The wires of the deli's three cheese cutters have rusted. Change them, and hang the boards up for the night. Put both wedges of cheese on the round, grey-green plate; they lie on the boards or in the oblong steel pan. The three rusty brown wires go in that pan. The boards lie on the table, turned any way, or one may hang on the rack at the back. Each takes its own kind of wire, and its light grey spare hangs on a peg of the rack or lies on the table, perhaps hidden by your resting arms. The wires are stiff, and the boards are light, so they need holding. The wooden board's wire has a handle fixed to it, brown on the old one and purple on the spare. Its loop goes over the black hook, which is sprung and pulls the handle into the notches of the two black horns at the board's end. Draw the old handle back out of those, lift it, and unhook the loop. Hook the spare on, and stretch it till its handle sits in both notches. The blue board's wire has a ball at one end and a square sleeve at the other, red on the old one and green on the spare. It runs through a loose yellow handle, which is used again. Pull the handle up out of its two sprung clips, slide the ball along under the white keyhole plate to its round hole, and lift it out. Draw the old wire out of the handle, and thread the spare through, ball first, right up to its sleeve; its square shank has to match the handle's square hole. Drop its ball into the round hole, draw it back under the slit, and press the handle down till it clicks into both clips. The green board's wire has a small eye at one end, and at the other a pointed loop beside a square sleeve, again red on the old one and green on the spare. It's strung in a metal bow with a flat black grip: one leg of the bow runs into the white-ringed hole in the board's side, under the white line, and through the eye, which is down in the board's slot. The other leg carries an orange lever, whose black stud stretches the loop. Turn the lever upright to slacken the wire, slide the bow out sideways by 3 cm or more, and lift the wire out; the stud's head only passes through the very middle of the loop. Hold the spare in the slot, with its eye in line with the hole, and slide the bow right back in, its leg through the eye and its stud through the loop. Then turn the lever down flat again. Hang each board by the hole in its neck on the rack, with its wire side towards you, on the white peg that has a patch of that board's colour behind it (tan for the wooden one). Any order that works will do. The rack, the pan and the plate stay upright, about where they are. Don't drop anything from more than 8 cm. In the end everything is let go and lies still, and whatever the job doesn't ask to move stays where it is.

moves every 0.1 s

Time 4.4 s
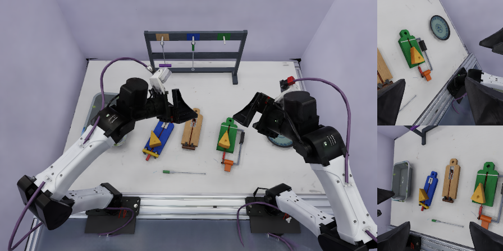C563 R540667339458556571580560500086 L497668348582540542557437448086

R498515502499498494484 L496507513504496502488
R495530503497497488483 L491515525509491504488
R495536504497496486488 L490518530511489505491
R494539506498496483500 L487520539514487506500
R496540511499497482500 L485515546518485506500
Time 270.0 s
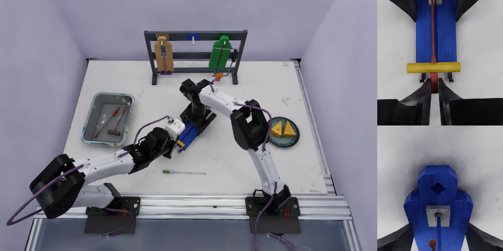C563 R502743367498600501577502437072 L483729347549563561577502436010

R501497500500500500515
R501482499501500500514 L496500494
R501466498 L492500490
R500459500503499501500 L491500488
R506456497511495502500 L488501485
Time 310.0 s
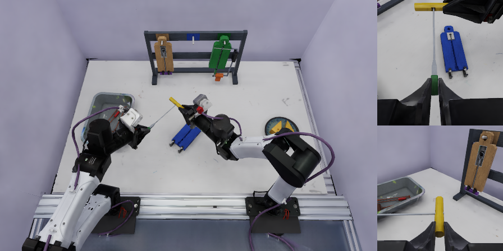C563 R489695372430492571571495570013 L461696349567533566570500429009

R498499498
R498499498
R498499498
R498499498
R498499498
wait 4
L506500507501501501491
L511499513
L518498520
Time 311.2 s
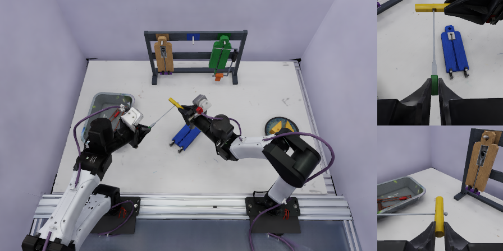C563 R488695371430493571571495570013 L462697351567534566570500429010

L523494525503501500490
R500496501 L525490528504500499490
R500493501 L526487530504499499490
R500493500502500502490 L527486531503498498490
R500493500502499502490 L528485532503498498490
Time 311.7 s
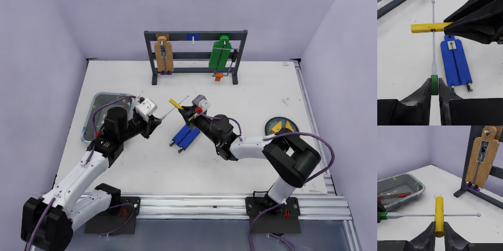C563 R489697371430495571571495570013 L470698359568535564568501427010

R500493500502499502490 L520486524503497498490
R499494500 L517487520503498498490
R500495500 L516488517503498498490
R500496500 L514489514502499498490
R500497500 L514490512
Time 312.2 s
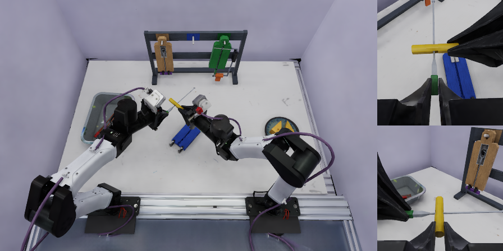C563 R488695371430493571571495570013 L477697367568534565569502427010

R500498500 L512491510
L512491511
L513491511
L512492511
R499499499 L511493510
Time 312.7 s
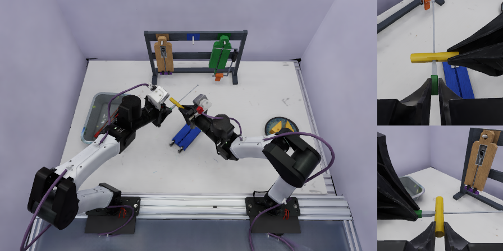C563 R489695372430493571571495570013 L481696369569534565568501427010

R498499498 L510493509
R498499498 L510493509
R498499498 L509494510
R498499498 L509494510
L506495508
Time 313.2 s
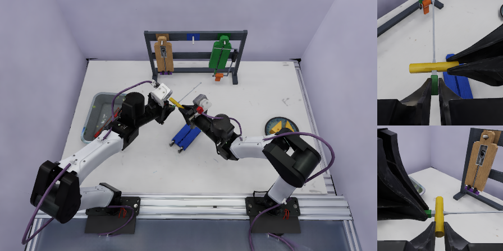C563 R489695371430493571571495570013 L483695372569533564568501426010

L504495505
L503496504
L503496504
L503496504
L503496504
L503496504
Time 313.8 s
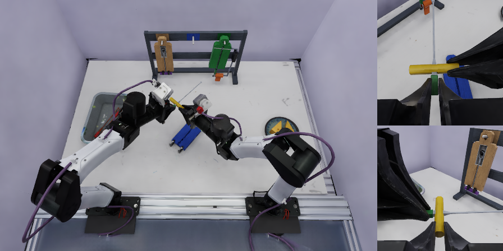C563 R489695372430493571571495570013 L484695372569533565569501427010

L502496503
R498499498 L501496502
R498499498 L500496502
R498499498 L500496501
R498500498 L500497501
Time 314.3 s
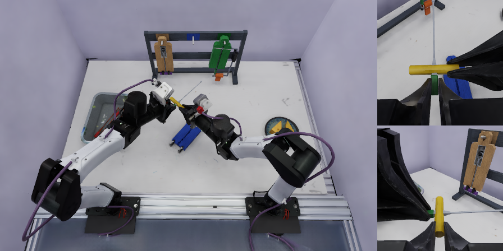C563 R489695372430492571572495569013 L484695373568533565569501428010

R498500498 L500497501
R498500498 L500498501
R498500498 L500498501
R498501498 L500498501
R498501498 L500498501
R498501498 L500498501
R498501498 L500498501
R498501499 L500498501
R499501499 L500498501
R498500499 L500498500
R498501499 L503497502501500501490
R499500499 L505497504
L505497505501500502490
L503497504
R498501498 L502498503
